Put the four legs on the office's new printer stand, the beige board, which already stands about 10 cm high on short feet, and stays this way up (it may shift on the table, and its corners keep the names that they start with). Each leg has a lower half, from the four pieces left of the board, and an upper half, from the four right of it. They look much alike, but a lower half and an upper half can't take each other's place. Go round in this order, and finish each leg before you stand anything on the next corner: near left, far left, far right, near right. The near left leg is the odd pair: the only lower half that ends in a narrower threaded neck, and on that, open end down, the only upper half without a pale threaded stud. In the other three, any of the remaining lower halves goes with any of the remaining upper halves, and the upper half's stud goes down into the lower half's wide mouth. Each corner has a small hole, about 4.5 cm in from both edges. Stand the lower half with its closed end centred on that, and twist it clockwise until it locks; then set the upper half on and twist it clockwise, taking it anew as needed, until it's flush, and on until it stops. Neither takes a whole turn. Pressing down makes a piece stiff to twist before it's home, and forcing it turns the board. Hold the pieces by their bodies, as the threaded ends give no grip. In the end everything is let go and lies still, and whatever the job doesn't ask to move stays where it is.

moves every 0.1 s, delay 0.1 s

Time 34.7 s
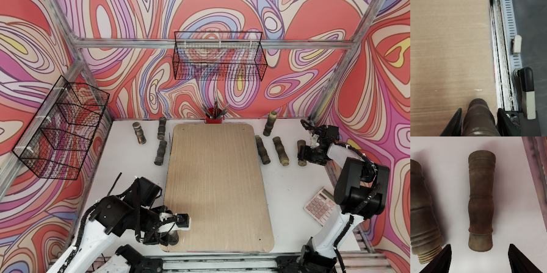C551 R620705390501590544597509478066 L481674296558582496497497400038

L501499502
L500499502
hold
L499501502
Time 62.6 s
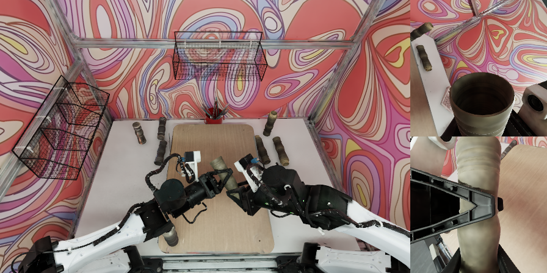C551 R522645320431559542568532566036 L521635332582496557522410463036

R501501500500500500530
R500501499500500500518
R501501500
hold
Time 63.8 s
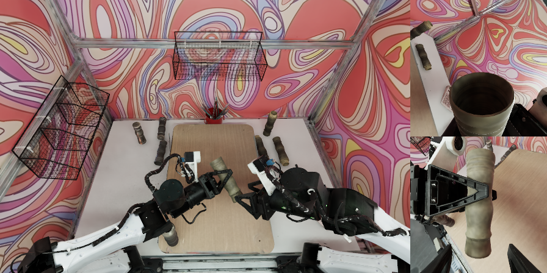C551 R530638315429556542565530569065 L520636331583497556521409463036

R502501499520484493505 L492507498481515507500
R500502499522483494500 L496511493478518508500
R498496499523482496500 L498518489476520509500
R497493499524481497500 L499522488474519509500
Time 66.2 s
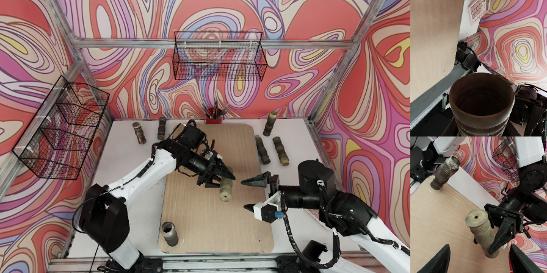C551 R530640315409537519483427566069 L524654332587538468548419533036

R494497496516485499500 L497499493490502502500
R496496495510490500500 L497499494490502502500
R498493495506494501500 L497500494491501502500
R499493496503496502500 L497502495493501502500
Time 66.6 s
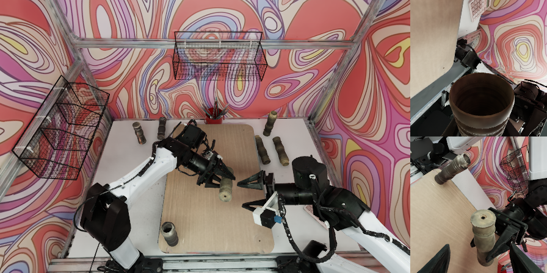C551 R528642316409539514475421555069 L524654331586537466548420535036

R499493497501497502500 L497502496495500502500
R499493497500498502500 L498502498496500501500
R499494498
R499494499
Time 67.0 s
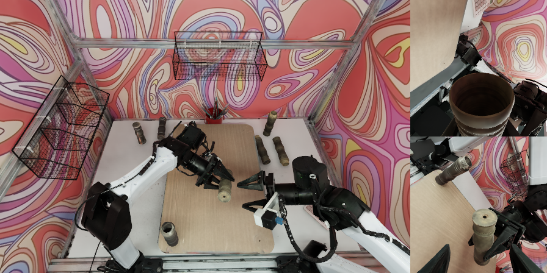C551 R528641315408538512474420554069 L523654330586536463549422539036

R499494499
R500495500
R500498500
hold
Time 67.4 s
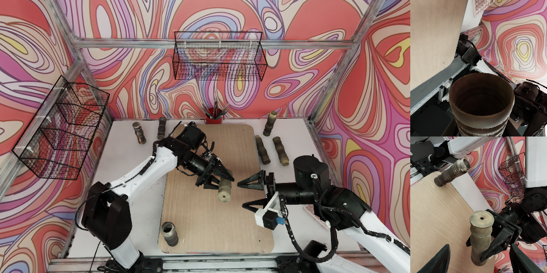C551 R528640315408536511475419553069 L523654330586536463549423540036

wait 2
R493503503
R485505505498500500500
R479507507
R477510509
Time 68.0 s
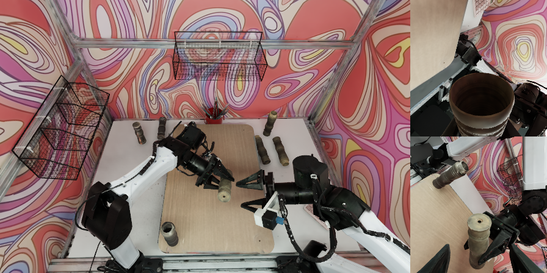C551 R525640314407535509475419553069 L523654330586536463549423540036

R480510510499503500500
R484510509499504500500
R487510507500503500500
R489512506499503499500
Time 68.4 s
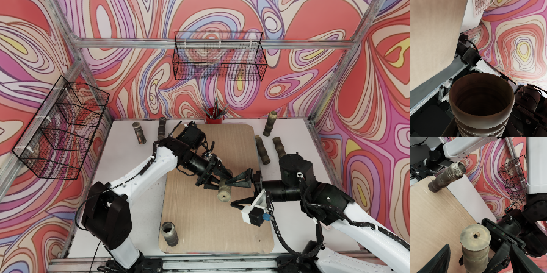C551 R519640316407535509475419553069 L523654330586536463549422539036

R490514506499503498500
R491515505499503498500
R492515505499503498500
R492515505499503498500
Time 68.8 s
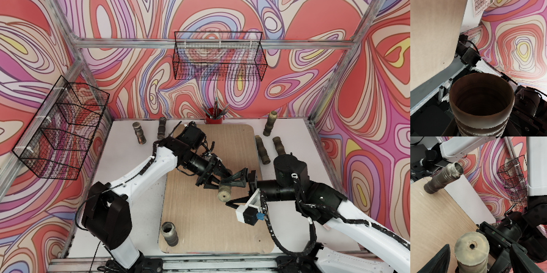C551 R516641317407535509475419554069 L524654330586536463549422539036

R494514504499503498500
R496512503499502498500
R498512503499502498500
R499512503499502497494
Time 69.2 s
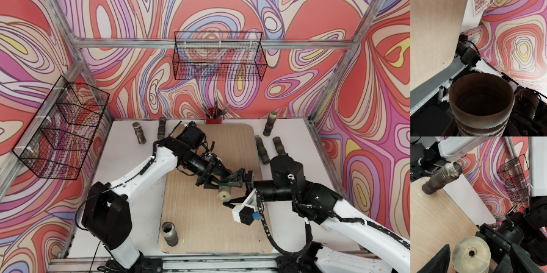C551 R514642317407534509476419554069 L524654330586536463549422539036

R500512503499502497494
R500511502499502497488
R500510501499502498488
R500508501500501498488
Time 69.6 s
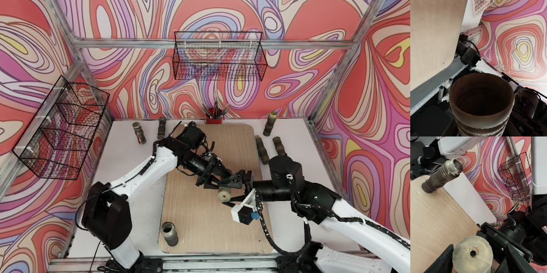C551 R514644318407536510475420555054 L524654330586536463549422539036

R500504501500501499488
R500500501500500500488
R500499500500500500488
R500499500500500500488
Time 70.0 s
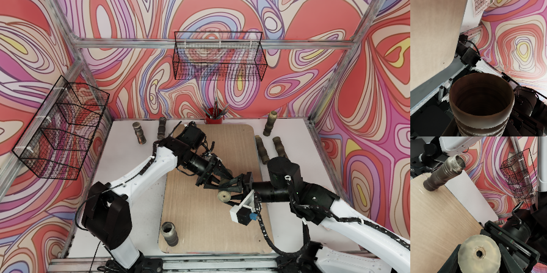C551 R514645318408537511475421555038 L523654330586536463549422540036

R500499500500500501488
R500499500500500501494
R500499500500500500494
R500499500500500500494
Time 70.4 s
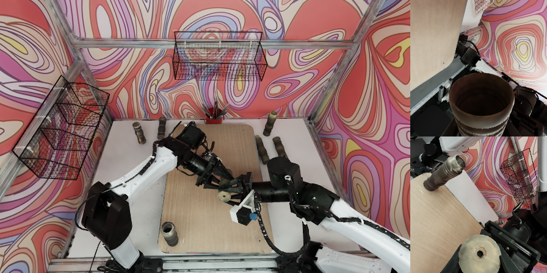C551 R514645318408537511475421555037 L523654330586536463549422540036

R500499500500500501504
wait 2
L500500499500500500530
L500500499500500500530
L500500499500500500519
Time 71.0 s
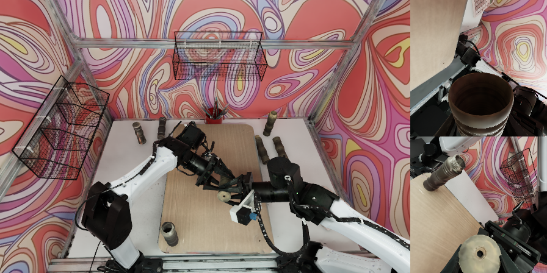C551 R514645318408537511475421556037 L523654330586536463549422540055

hold
hold
hold
L490495504
L479491509
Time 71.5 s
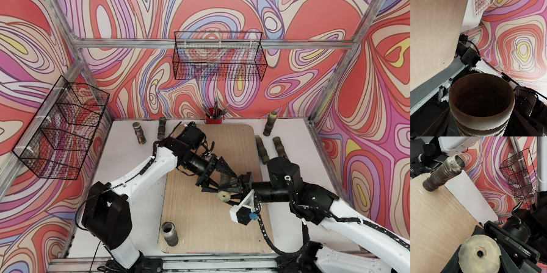C551 R514645318408537511475421556037 L523654330586536463549423540065

R493493494496495498500 L468486514501499501500
R486486488491491497500 L463483515502500501500
R479479483485487495500 L462491514508498504500
R475475478481485494500 L463500513513496507500
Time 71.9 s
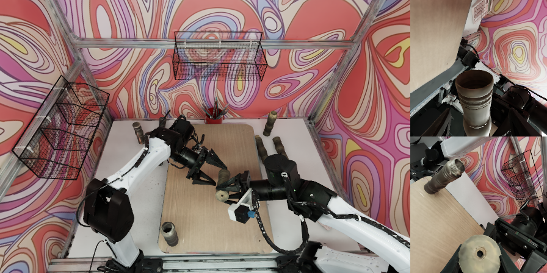C551 R511643317408538506472423557037 L514651337587537468548422540065

R476477474479483493500 L463509516517495510500
R477481471477483491500 L462511518521494512500
R478484470476483490500 L462513520523493513500
R479485468475483490500 L462516521523493514500
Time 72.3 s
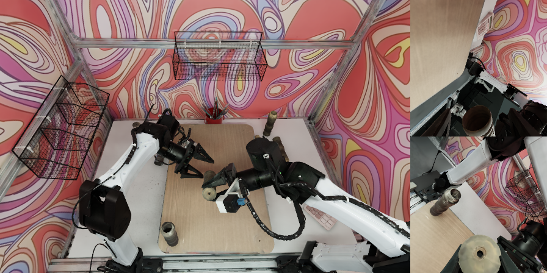C551 R502634313410541487461434564037 L504653344586547480551420533065

R479485468474483491500 L464517525524493514500
R479485468473483491500 L464518528525493514500
R488491474479487492500 L464519530525493514500
R497497480485492493500 L464518531526493514500
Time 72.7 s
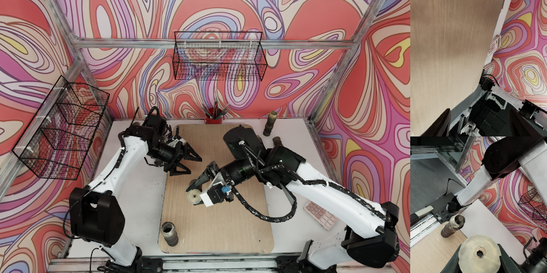C551 R491627306416540463446451569037 L492660351580560499558422523065

R505501485490495494500 L465516532526493515500
R505500489494496496500 L464515533527492515500
R504499490495497497500 L464514535527492515500
R503499492496497497500 L463513536527492515500
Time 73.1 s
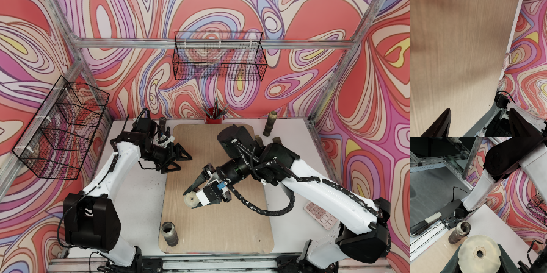C551 R492627304418541459444457570037 L482667359572567517566426514065

R502500493497498498500 L463511538527493515500
R501501496498498498500 L463510538528493516500
R500503498 L462509539528493516500
R500502500 L462508539528492516500
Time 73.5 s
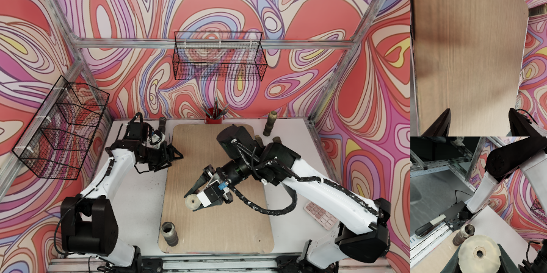C551 R493627303420541456441460570037 L472675366562571534573432506065

L461505541529492517500
L461504541529492517500
L460501542530492518500
L459499543530491518500
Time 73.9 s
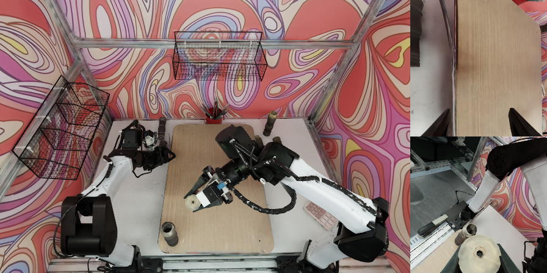C551 R493627303420541456441461571037 L463682374551570550581441500065

L458499544530491518500
L458499544530491518500
L457502544529490518500
L457504543528490518500
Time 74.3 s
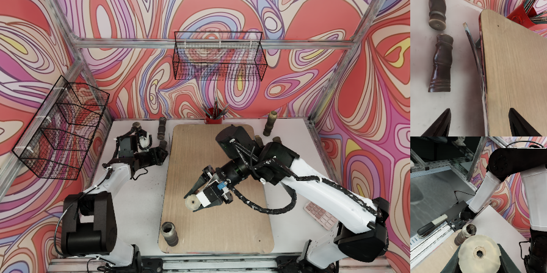C551 R493627303420541456441461570037 L452688382538564567588452496065

L457502543529489519500
L456498543530489519500
L456496542531488520500
L455494541531488520500
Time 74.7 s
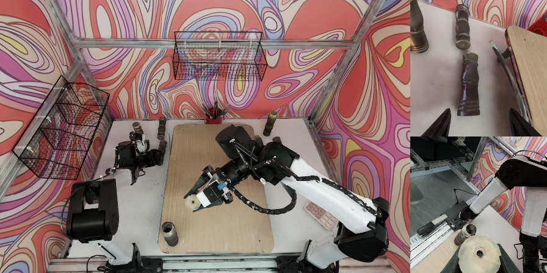C551 R493627303420541456441460570037 L442697390524555580593465496065

L455493540532487520500
L456490538532487520500
L465482530528489516500
L469479527527489516500
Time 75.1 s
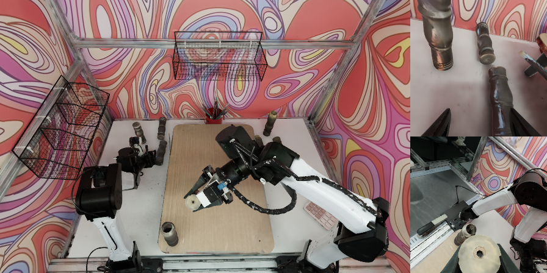C551 R493627303420541456441460570037 L433705398511543590597478498065

L471476525526490515500
L471482523524490515500
L474481519521490512500
L476475519521491512500
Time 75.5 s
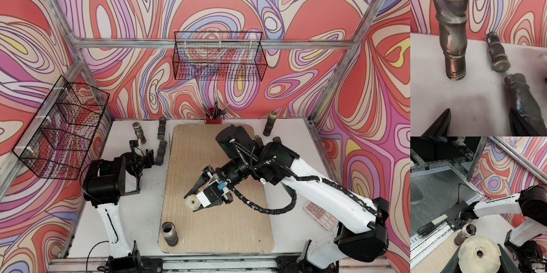C551 R493627303420541456441460570037 L429709401504533594599486501065

L478471519521491511500
L479474518519491510500
L480478515517491509500
L481479514516491509500
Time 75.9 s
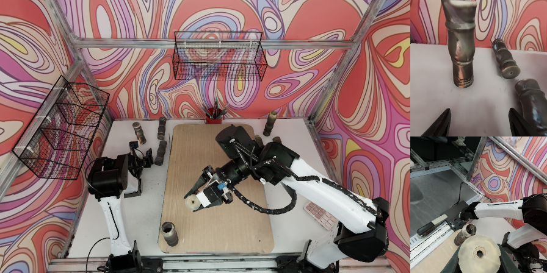C551 R493627303420541456441460570037 L426709404499523597600492503065

L481480513516492509500
L482480513516492509500
L483479511514493507500
L485477509512493506500
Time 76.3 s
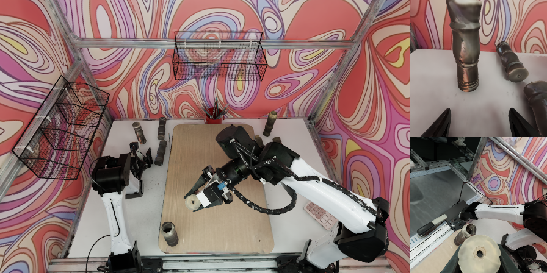C551 R493627303420541456441460570037 L425711406496518598600496505065

L486475507511494505500
L486477507510494505500
L487479507509494505500
L487479507509494505500
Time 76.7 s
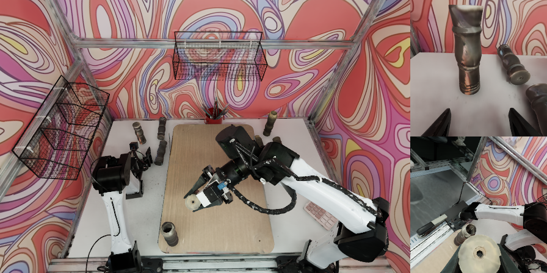C551 R493627303420541456441460570037 L424709407495514599600497506065

L489483505508495504500
L493490502505497502500
L496496500
hold
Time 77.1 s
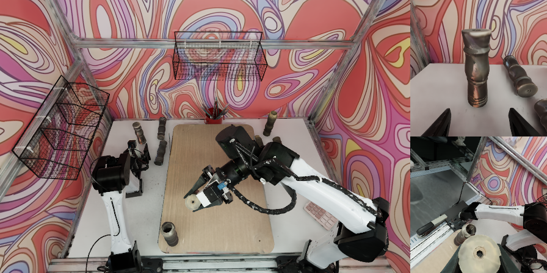C551 R493627303420541456441460570037 L421705408490507599599500510065

hold
hold
L501502500
hold
L501502500
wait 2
R492494497495496499500
R483487494489492498500
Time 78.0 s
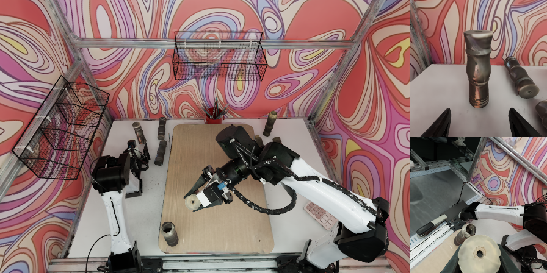C551 R493627303420541456441460570037 L421705408490507599599500510065

R477484488483488497500
R477488481479484494500
R479494475475483492500
R480495474474482491500
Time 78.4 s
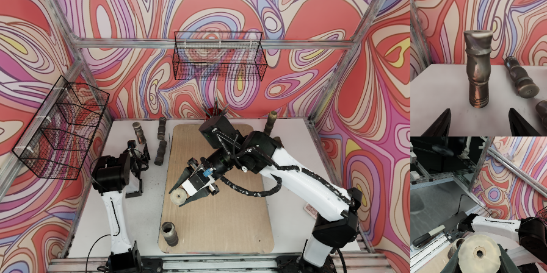C551 R482620302426533442433466566037 L421705408490507599599500510065

R484502475473483488500
R485505476473484487500
R494511480474487486500
R501513483476489486500
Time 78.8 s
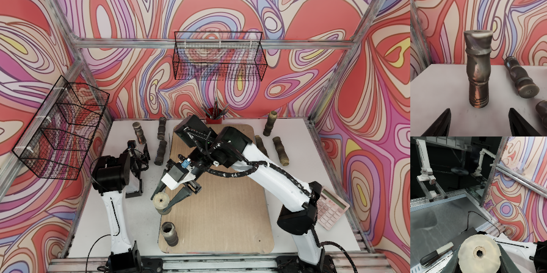C551 R474619298436525427423480561037 L421705408490507599599500510065

R505511487482492489500
R505509491487495492500
R504511493491497493500
R503512494493498493500
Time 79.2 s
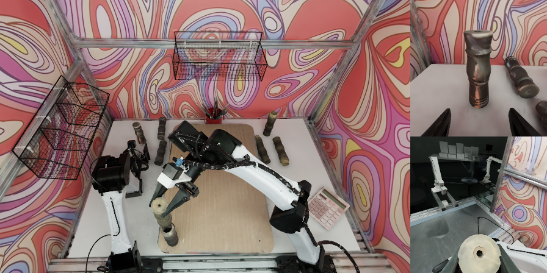C551 R474623296442519421419492558037 L421705408490507599599500510065

R505507493495498496500
R507503492496498498500
R507505492496498498500
R506509493497499497500
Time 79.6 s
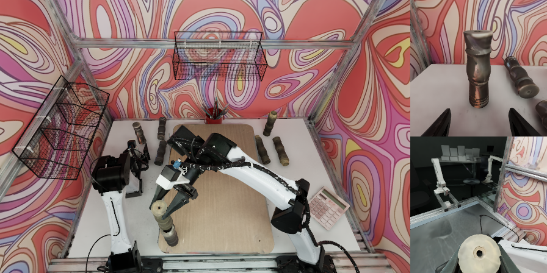C551 R474626295443517419418496557037 L421705408490507599599500510065

R504512495498500496500
R503514496499500496500
R501514497500501496500
R500515499501502495500
